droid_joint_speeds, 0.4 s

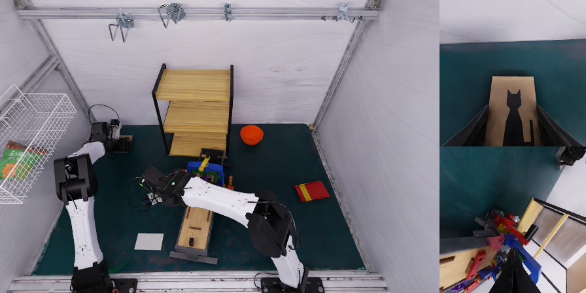R joints 63 115 101 -51 35 -58, 304 73 162, 67 5 -74, 68 37 64, 0. L joints 12 144 111 -13 12 11, 630 412 18, 72 -5 -70, -6 -100 0, 68. Camera -139 -67 873, 66 0 -75, -1 -100 0

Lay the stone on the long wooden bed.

[-0.08, -0.58, -0.47, 0.18, -0.37, -0.23, 1.00, -0.01, -0.13, -0.07, -0.08, -0.02, -0.03, 0.71]
